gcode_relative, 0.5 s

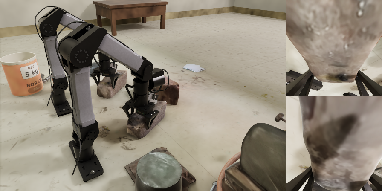R 251 -162 48, -1 4 -100, 42 -90 -5, 90. L 242 197 67, -5 -2 -100, 63 -78 -1, 90. Camera -92 -783 568, 44 75 -49, 86 -50 0

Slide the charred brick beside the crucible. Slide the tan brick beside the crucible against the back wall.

T1 G91 G1 X4.9 Y2.6 Z0.0 A0.3 B0.3 C-6.0 S48.3
T2 G91 G1 X-8.2 Y1.7 Z-2.0 A0.9 B0.6 C-4.6 S50.1
